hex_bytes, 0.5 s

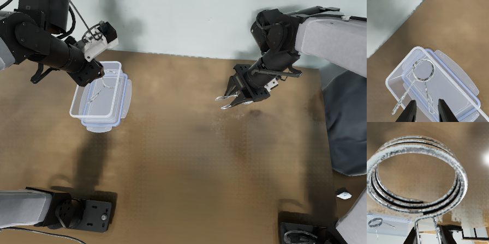R 110 488 274, -50 86 -13, 38 8 -92, 27. L -256 418 337, 6 90 43, 67 28 -69, 29. Camera 565, -5 92 39, 100 5 0

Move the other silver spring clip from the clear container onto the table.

800800800800800800FFF6BD70191285D641E40AC8
